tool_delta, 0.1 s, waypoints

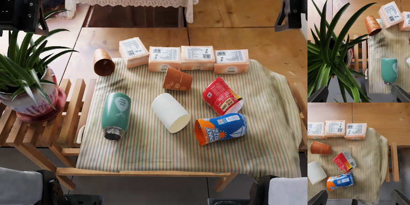R 276 242 350, 1 86 51, 100 1 -3, 92. L -267 256 367, 3 89 46, 100 -1 -4, 92. Camera 562, -1 81 59, 100 2 0

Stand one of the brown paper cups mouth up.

R499472535502493478500
